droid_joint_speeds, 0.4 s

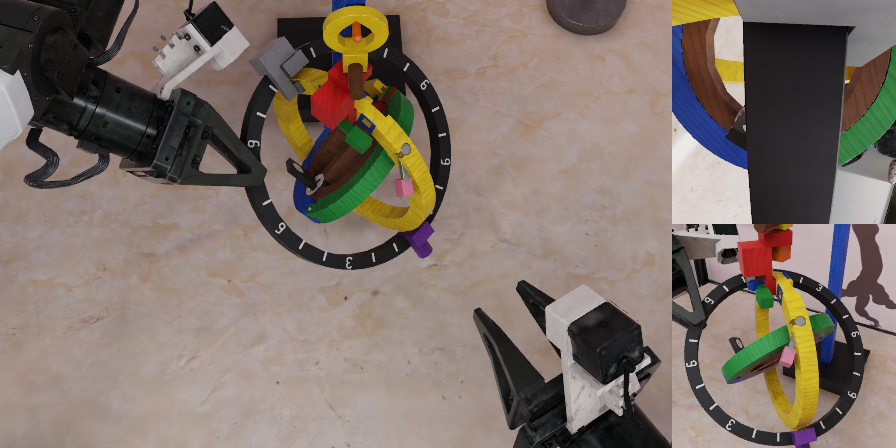R joints 81 29 34 -20 48 11, 154 -125 293, 85 51 -17, 51 -86 0, 36. L joints -16 101 90 -70 55 7, 296 77 233, -14 -81 -56, -38 -48 79, 16. Camera -6 -1 845, 39 0 -92, 0 -100 0

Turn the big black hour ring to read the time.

[0.00, 0.00, 0.00, 0.00, 0.00, 0.00, 0.62, 0.01, 0.08, 0.10, -0.10, -0.01, 0.06, 1.00]
